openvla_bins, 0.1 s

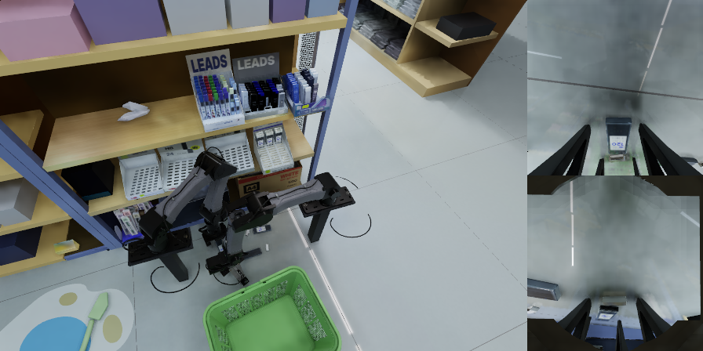R -158 395 1186, -20 39 90, -75 53 -40, 65. L -216 314 1247, 2 68 73, 89 -35 30, 66. Camera 1191, 0 -62 -79

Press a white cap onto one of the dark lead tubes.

128 128 128 128 128 128 179 128 128 127 128 128 128 179
